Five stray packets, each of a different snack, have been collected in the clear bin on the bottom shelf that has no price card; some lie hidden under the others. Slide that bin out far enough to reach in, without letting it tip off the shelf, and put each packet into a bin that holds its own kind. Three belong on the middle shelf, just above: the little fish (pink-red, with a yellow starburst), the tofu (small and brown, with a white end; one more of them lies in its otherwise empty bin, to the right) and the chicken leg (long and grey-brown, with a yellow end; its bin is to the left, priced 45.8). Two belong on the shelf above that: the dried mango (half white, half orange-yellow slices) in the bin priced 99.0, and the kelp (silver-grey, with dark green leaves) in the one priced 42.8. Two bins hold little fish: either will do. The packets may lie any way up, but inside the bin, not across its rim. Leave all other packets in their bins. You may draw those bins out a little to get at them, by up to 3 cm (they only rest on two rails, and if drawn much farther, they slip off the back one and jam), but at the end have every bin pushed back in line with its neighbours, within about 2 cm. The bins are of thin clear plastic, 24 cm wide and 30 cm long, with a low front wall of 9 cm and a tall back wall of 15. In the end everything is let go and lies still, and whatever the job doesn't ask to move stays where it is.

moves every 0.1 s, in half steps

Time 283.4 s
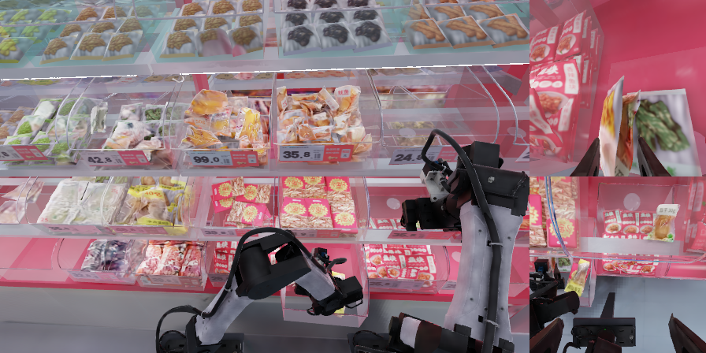C542 R582634351501589546600500498092 L517717368477557579593538500030

L502506496496500498494
L502504496496500498494
L502504498498500498494
L502502498498500498494
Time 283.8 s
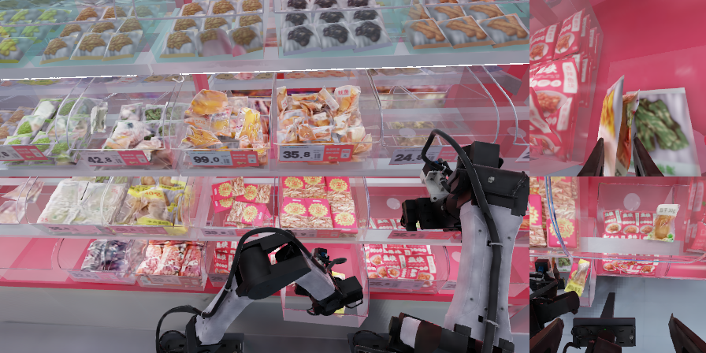C542 R582634351501589546600500498092 L517717368477557579593537500023

L500502498498500498494
L500502498498500498494
L500500498500500500494
L498500500500500500495
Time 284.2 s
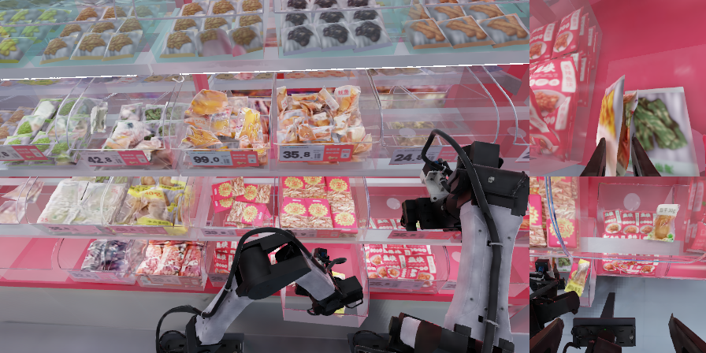C542 R582634351501589546600500498092 L517717368477558578593537500021

L498500500500500500495
L498500500500500500507
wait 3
L504492498502500498500
L508486497
L512480497504500496500
L516476499506498494500
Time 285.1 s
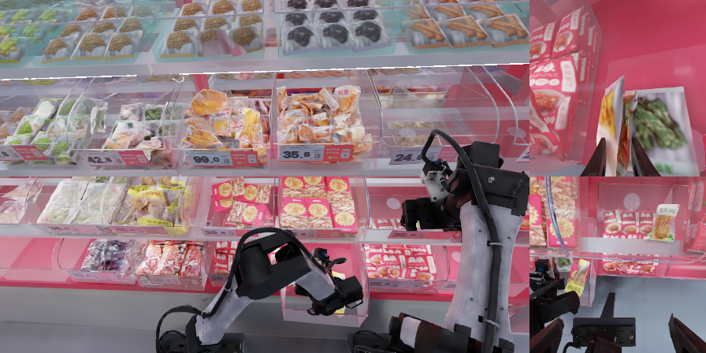C542 R582634351501589546600500498092 L517717368477558578593537500020

L518472499506498494500
L520470499507500491500
L520472501508500493500
L520474501508502493500
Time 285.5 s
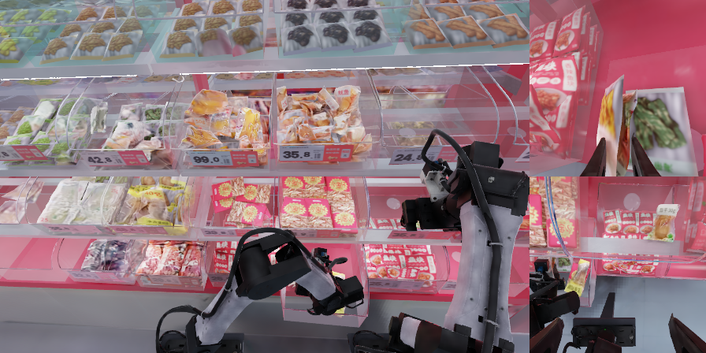C542 R582634351501589546600500498092 L517717367477558578593536501020

L520474501508502493500
L518474501508502493500
L518474501506502496500
L516474501508502495500
L516476503506500494500
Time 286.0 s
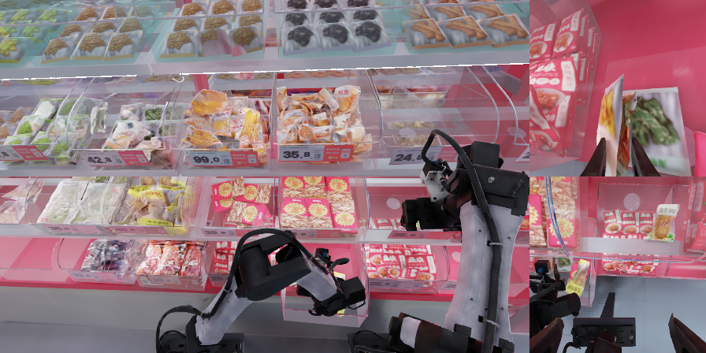C542 R582634351501589546600500498092 L519716367478558578594535501020

L508480505506500496500
L504488506
L500494504
hold
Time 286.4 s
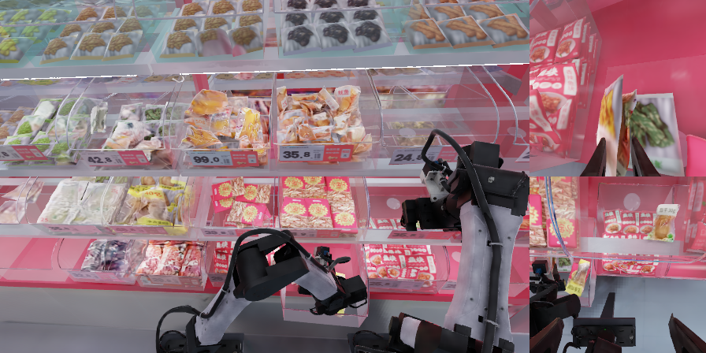C542 R582634351501589546600500498092 L520713367479557580594533501020

hold
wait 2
L498504498497498492500
L496504494497496484500
L501500492496494474500
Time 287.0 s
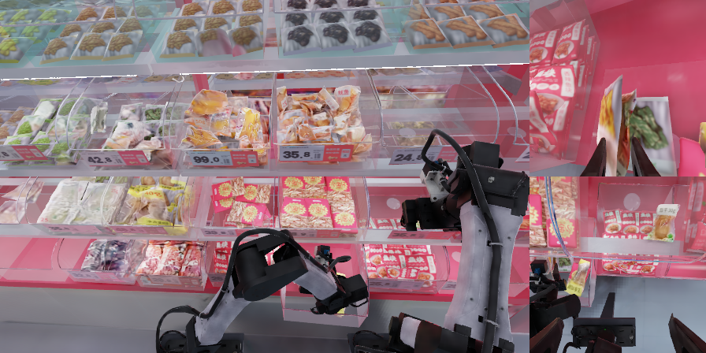C542 R582634351501589546600500498092 L521712368482557580596528502020

L497502488494494468500
L495510486494494466500
L493514484492494467500
L493516482490494467500
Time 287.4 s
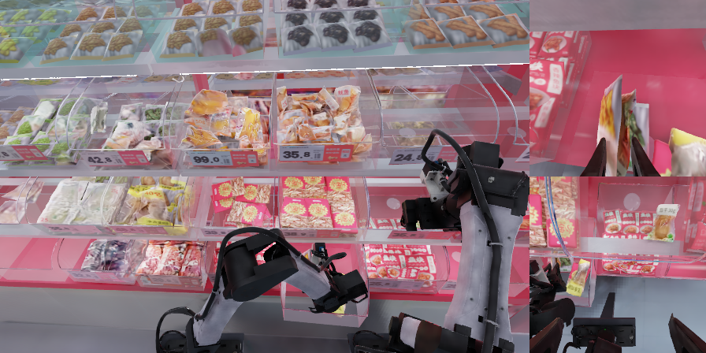C542 R582634351501589546600500498092 L525709367492559581600506505020

L495516482490494467500
L495518482490496467500
L493520482490496467500
L489524483490496467500
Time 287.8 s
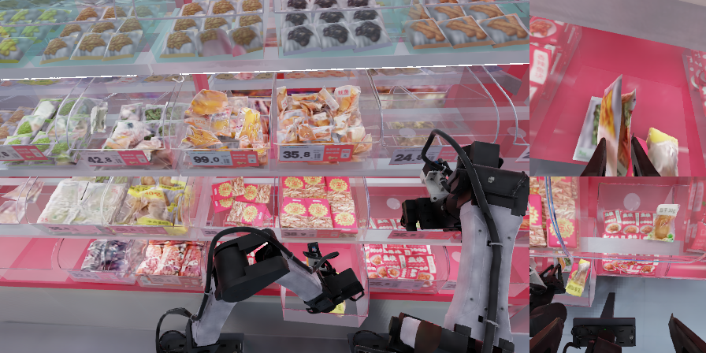C542 R582634351501589546600500498092 L527708366504559580598483508020

L489526483490498467500
L487528483490498467500
L485530483490498469500
L485532485490498469500
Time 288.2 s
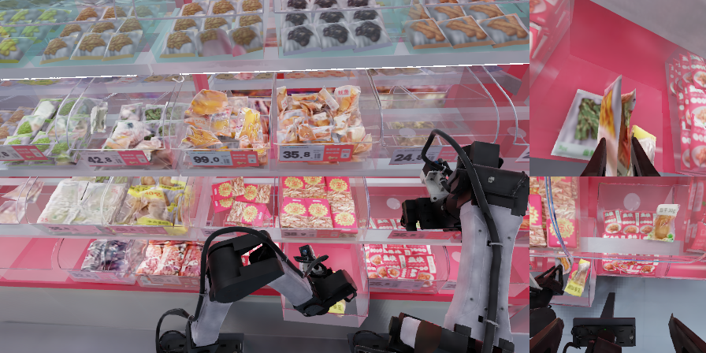C542 R582634351501589546600500498092 L529708365516557581592461509020

L485532485490500469500
L487530485490500469500
L491528485490502469500
L493524486490502475500
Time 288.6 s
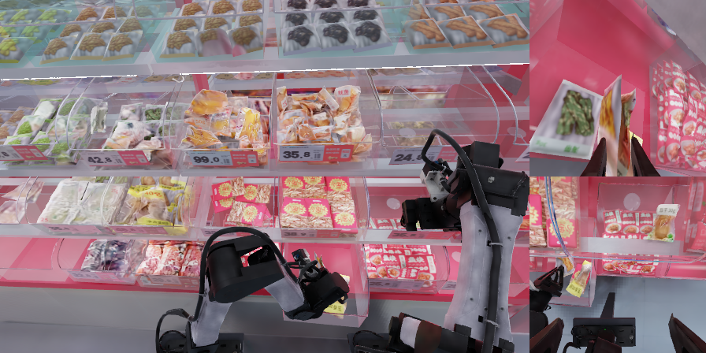C542 R582634351501589546600500498092 L531708364528552581581442510020

L489528489491502483500
L485530489491502491500
L481534489490502497500
L479538489490504503500
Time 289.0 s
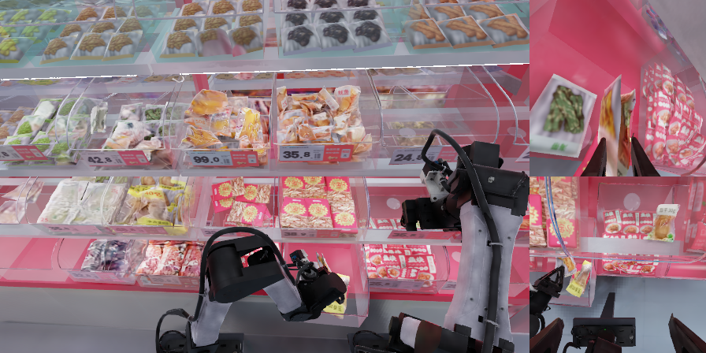C542 R582634351501589546600500498092 L532707364532549581574434510020

L479538489490504505500
L479538491490504507500
L477538492492504507500
L482532495492502507500
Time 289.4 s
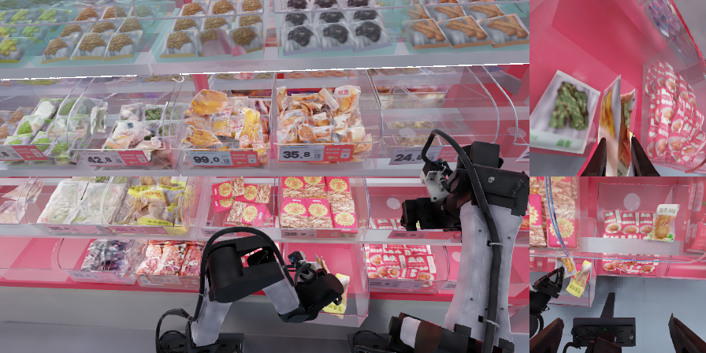C542 R582634351501589546600500498092 L531709363533551580574434511020

L488526497494502506500
L492516499
L494512498
L494510498
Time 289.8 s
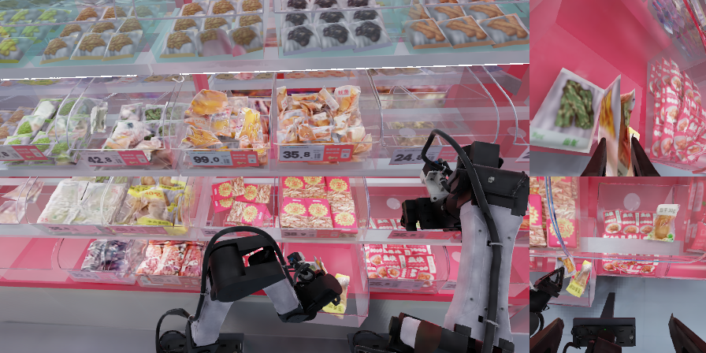C542 R582634351501589546600500498092 L530711363533552579575435512020

L494508498
L494508498
L494506498
L496506498
L496506498
L496506498
L496506498
L496506498
L498504500
L498504500
L498504500
L498504500
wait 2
L504500502500500502515
L510496505500500504515
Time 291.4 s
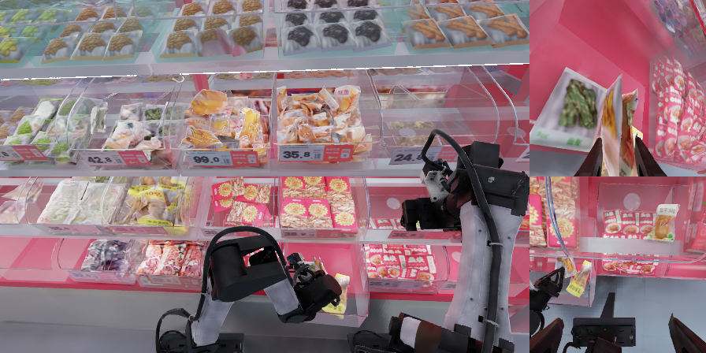C542 R582634351501589546600500498092 L529713363531554578578438512030

L511494507500500506524
L525474510502500498517
L533466514504500496522
L537460515506500496515
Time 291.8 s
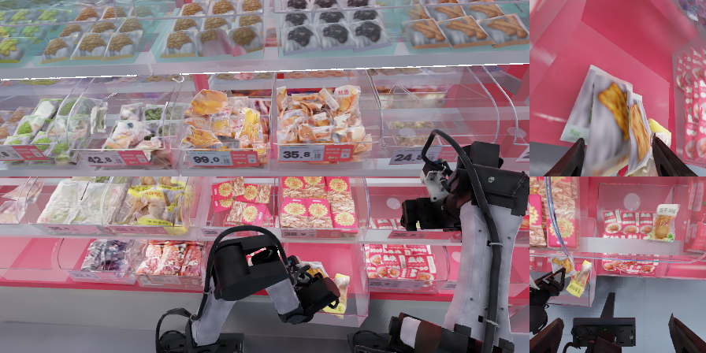C542 R582634351501589546600500498092 L525718362525561576584448515062

L541456517506500498518
L539456517506500502512
L539454519506500502512
L539452519506500504507
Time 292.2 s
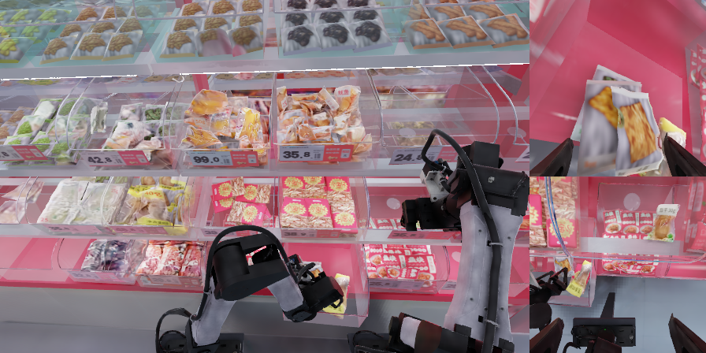C542 R582634351501589546600500498092 L523719362518566573590459515081

L537452517507500508509
L539448517507502510506
L541442515507502512506
L539440513507502516500
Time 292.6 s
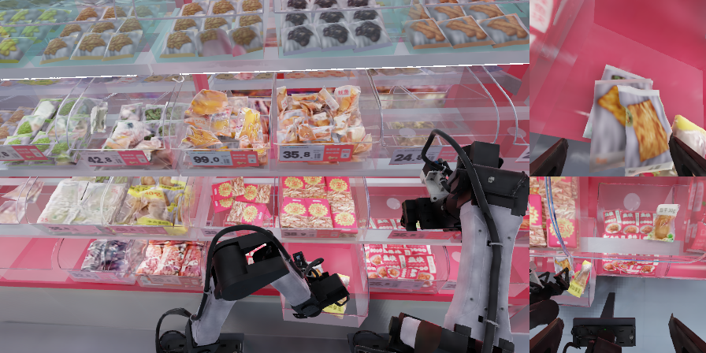C542 R582634351501589546600500498092 L522719361507572570596476515090

L543434511509502515500
L545430509509502513500
L544438505511502507500
L542446501510504501500
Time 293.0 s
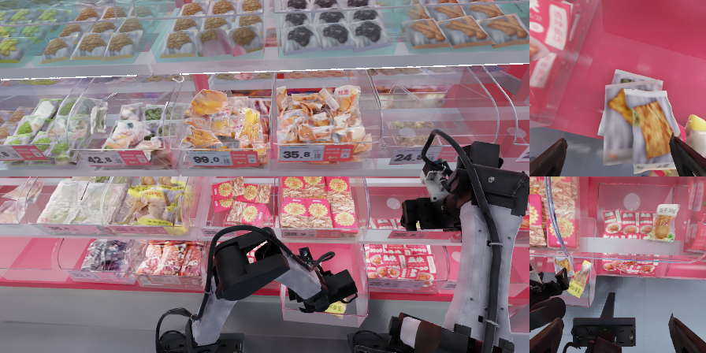C542 R582634351501589546600500498092 L520716361494574567599494515091

L544452503512504495500
L546452505511504491500
L553452508513504487500
L553452508513502485500
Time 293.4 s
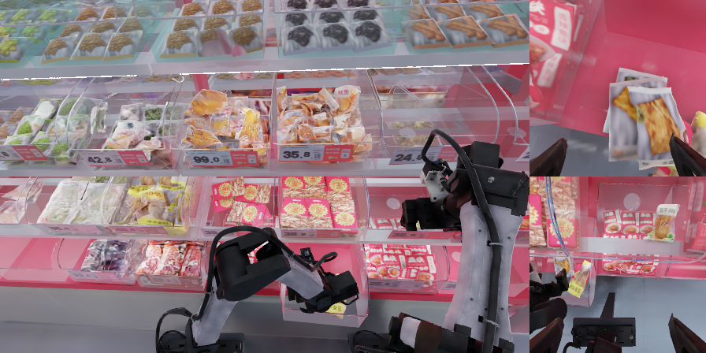C542 R582634351501589546600500498092 L519716360492574566599498515091

L551452508513502485500
L551454508513502485500
L541460507511502487500
L523472506507500491500
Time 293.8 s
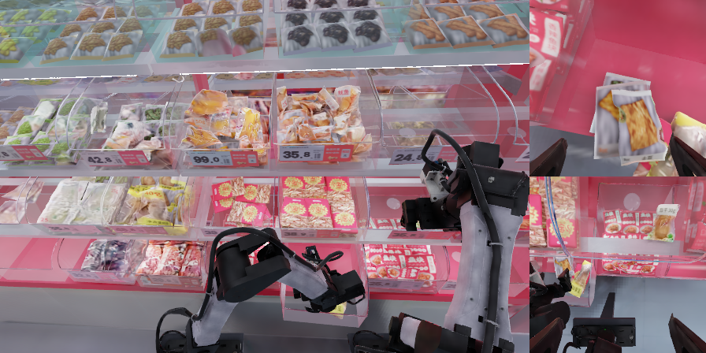C542 R582634351501589546600500498092 L524713361495572569599495513091

L512480505506500494500
L508484503504500494500
L508486501502500494500
L508488499502500494500
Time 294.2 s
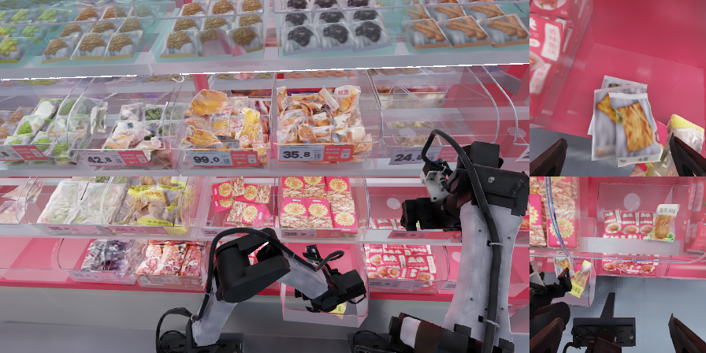C542 R582634351501589546600500498092 L524711361495571570599494513091

L506492500
L504496500
hold
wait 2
L495472488500504498500
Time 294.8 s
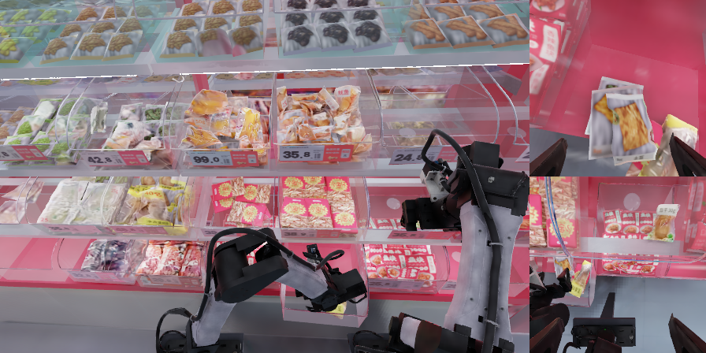C542 R582634351501589546600500498092 L525710361497570571599492513091

L488442479502508498500
R482518499506498500500 L475406462502516502500
R466534498510496499500 L458392449503522508500
R438570498516494499500 L428398451501526514500
